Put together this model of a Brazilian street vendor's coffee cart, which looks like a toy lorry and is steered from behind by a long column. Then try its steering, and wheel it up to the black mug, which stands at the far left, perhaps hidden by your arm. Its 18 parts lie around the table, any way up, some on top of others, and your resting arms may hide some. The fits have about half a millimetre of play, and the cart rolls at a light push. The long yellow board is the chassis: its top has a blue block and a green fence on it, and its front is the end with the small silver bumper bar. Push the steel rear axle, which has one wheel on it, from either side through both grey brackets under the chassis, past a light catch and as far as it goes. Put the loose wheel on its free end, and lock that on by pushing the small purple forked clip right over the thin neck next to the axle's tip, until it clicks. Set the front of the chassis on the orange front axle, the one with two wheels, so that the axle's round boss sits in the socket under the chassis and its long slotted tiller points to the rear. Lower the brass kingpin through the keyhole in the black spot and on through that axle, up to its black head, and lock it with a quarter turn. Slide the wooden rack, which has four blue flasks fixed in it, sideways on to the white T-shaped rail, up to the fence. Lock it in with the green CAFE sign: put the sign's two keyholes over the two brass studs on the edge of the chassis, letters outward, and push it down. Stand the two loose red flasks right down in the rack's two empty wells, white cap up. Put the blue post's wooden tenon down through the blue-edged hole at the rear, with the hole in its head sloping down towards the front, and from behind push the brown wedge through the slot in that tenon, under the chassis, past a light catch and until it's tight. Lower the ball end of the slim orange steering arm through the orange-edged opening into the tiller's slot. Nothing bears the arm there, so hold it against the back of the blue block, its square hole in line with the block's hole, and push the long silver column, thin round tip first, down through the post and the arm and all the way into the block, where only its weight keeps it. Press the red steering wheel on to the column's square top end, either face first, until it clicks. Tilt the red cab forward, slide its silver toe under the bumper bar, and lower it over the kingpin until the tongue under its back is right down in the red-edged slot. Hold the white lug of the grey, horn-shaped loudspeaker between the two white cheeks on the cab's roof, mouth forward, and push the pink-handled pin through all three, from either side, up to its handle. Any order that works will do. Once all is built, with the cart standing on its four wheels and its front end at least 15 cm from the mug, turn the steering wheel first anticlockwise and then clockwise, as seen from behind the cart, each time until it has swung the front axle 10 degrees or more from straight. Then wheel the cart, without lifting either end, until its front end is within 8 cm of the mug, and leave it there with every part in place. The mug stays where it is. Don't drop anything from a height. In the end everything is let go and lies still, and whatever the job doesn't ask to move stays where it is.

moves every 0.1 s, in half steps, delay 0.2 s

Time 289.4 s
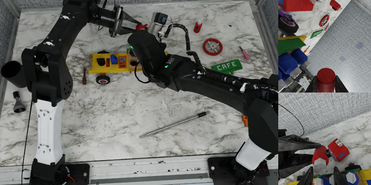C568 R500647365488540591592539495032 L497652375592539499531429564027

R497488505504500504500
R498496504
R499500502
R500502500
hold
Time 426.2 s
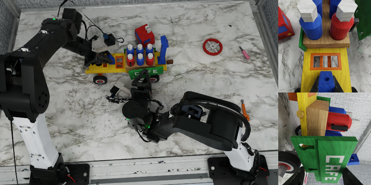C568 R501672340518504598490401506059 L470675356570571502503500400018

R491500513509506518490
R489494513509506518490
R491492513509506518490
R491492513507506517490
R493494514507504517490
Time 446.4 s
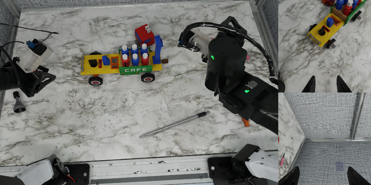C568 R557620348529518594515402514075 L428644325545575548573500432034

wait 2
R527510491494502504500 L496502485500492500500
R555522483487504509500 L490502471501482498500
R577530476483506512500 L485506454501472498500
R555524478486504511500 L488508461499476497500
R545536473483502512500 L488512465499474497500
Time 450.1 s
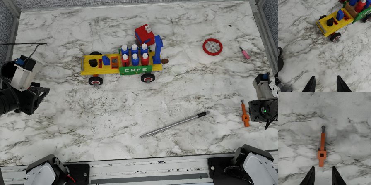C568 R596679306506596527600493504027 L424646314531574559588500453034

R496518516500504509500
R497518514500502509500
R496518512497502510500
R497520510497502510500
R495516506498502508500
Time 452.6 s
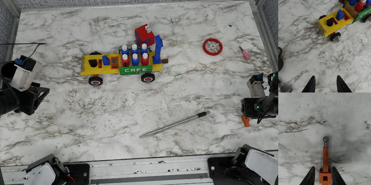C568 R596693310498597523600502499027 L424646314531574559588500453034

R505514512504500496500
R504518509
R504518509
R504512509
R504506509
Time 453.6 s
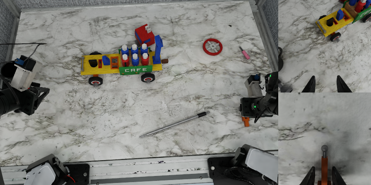C568 R596696313499597525600501499027 L424646314531574559588500453034

R504500500
hold
hold
hold
R501500498500502500472
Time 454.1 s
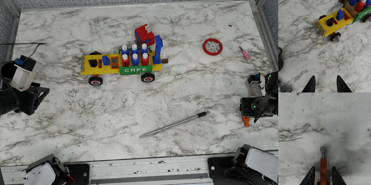C568 R597696313500597525600500499027 L424646314531574559588500453034

R500500500500500500472
R500500500500500500490
R500500500500500500492
R500500500500500500492
R500500500500500500492
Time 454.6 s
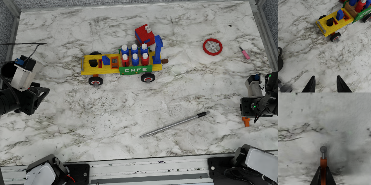C568 R597696313500597525600500499008 L424646314531574559588500453034

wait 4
R498474499 L512500513498506508500
R499446497 L524498523497514514500
R491420509504504506492 L542494541496522525500
R484402523509506509492 L547488559500524531500
R481426520506506510492 L527482554505514530500
R462444519505510522492 L526478555510510529495
R449454522503514530492 L532476556513508529495
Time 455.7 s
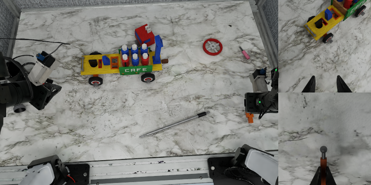C568 R597685315500596528600501497008 L435647319535580550577506437034

R446452533506516532492 L547474559513512529500
R442450540507516535492 L554472558516510526500
R441454538506518537492 L555470556519508525500
R439454537505518538492 L562466555522508524500
R437452538505518540492 L567464554524508523500
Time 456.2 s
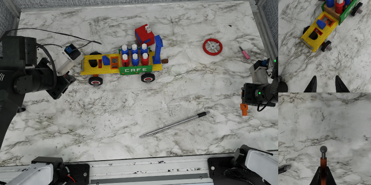C568 R589679319489595529598514490008 L445646325530583548568517429030

R436452539502518541492 L569462550526506520500
R435452537502518541492 L570462548527506518500
R434452534499518542492 L573460543527504513500
R433452531497516541492 L579458539528504512500
R435450532496516540492 L581458534527504509500
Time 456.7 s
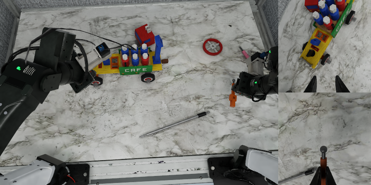C568 R578673325472591532591536478008 L463643329526582552554532422030

R434450530495514542492 L582456528529504505500
R433450527493514541492 L582456523530502504500
R432450524491514540492 L584456520528502503500
R432450524489512539492 L586456516529502501500
R433448522488512541492 L588456512528500498500
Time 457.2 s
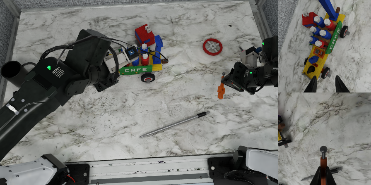C568 R567668330456585530579552468008 L480640329528577557543543420030

R434450521487510540492 L586456507528500498500
R433448518485510539492 L588454503527500495500
R432448515485508539492 L588454499528500494500
R433446514483508538492 L587456496527500491500
R434448512483508538492 L588456490527500491500
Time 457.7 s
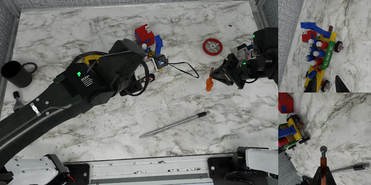C568 R557663333444578527566562458008 L496637326531573561536551422030

R434448512481506538492 L589456488525500490500
R435446510479506537492 L588456486526500488500
R437446511479504537492 L586462489524498487500
R440446508481504533492 L580468493522496487500
R448452505483502530492 L572472498520496487500
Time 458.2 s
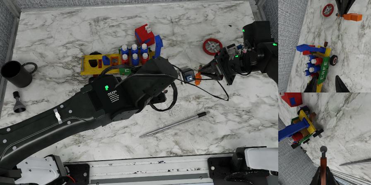C568 R544658334430569519551566445008 L514635318537566566529559425030

R454454506487502527492 L564472503518494487500
R467460508491500522492 L546468507515494487500
R467460508492500521492 L532466512513492487500
R467460508492498521492 L521468512513492488500
R466460505493498519492 L517470511512492490500
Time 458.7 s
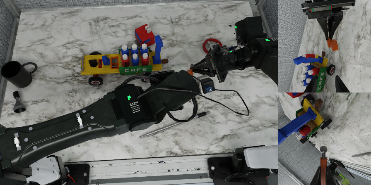C568 R538654334423563513542564436008 L523635316540562568529562427030

R469462505495498520492 L517472511510494489500
R471462504496498518492 L516474508509494491500
R470464505496498518492 L516474508509494491500
R470464505496496518492 L514478507508494493500
R474464507496496516492 L508488506504496496500
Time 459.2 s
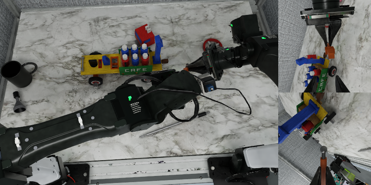C568 R534652333420559510537562431008 L524633317540559570531563429030

R480466508500496513492 L502494505
R486470506504498511492
R488472505504498509492
R489474504504496509492
R489474504504496509492
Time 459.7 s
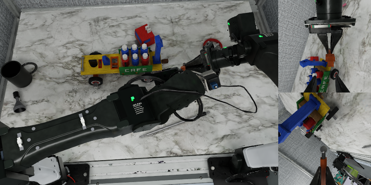C568 R532651334418557508535561429008 L525631317540556572534564431030

R492476503505496507492
R495484502504498506492
R497492501
hold
hold
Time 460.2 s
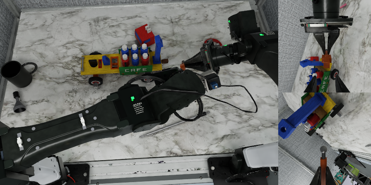C568 R530648334416553508533563430008 L525631317540556572534564431030

hold
hold
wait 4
L508512511
L512520521499502497500
L512518521
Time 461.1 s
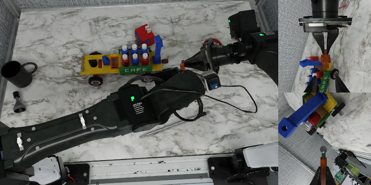C568 R530648334415553508533564431008 L525631317540557572534564431030

L511516528
L510514525
L513520524
L512520521
L508514515
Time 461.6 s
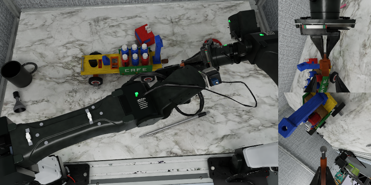C568 R530648334415553508533564431008 L527634321541557571534563430030

L506510514
L505510516
L505512521
L505514521
L504510515
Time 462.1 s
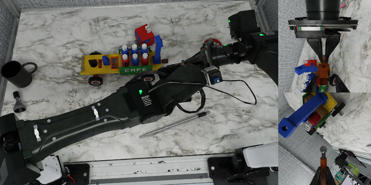C568 R530648334415553508533564431008 L529636323541557571534563430030

L502504510
L501502507
L501500507
L499502506
L498506504
